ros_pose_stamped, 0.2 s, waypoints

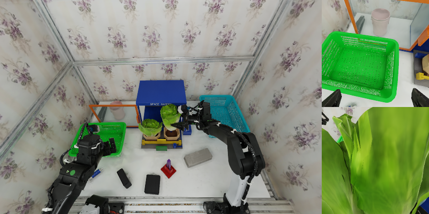R 423 -62 191, 19 96 -20, 98 -19 -1, 75. L 256 302 243, 78 17 -60, 21 -98 -1, 96. Camera -60 -4 860, 66 2 -75, 0 -100 -3
right_pose: {position: {x: 0.4228, y: -0.0623, z: 0.1910}, orientation: {x: -0.600, y: -0.491, z: -0.486, w: 0.404}}
right_gripper: {position: 0.0753}
left_pose: {position: {x: 0.2563, y: 0.3018, z: 0.2430}, orientation: {x: -0.889, y: -0.091, z: -0.446, w: 0.050}}
left_gripper: {position: 0.0958}

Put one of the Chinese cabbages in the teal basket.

right_pose: {position: {x: 0.4139, y: -0.0632, z: 0.1985}, orientation: {x: -0.598, y: -0.492, z: -0.479, w: 0.413}}
right_gripper: {position: 0.0453}
left_pose: {position: {x: 0.2563, y: 0.3016, z: 0.2431}, orientation: {x: -0.889, y: -0.090, z: -0.446, w: 0.050}}
